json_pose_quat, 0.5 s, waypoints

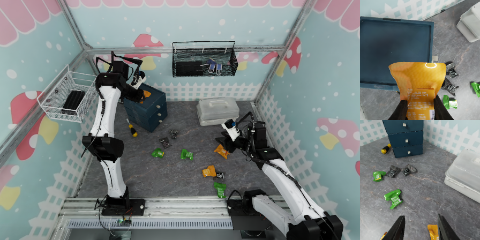R 278 -173 214, 61 62 -49, 71 -71 -1, 44. L 459 237 308, 50 -27 -82, -47 -88 1, 30. Camera -136 30 859, 63 0 -78, 0 -100 0
{"right": {"position": [0.278, -0.173, 0.214], "rotation": [0.198, -0.797, -0.329, -0.467], "gripper": 0.044}, "left": {"position": [0.459, 0.237, 0.308], "rotation": [0.076, 0.926, -0.230, 0.288], "gripper": 0.030}}

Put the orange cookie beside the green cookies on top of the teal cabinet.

{"right": {"position": [0.277, -0.173, 0.214], "rotation": [0.202, -0.794, -0.333, -0.467]}, "left": {"position": [0.495, 0.248, 0.252], "rotation": [0.052, 0.948, -0.183, 0.255], "gripper": 0.000}}
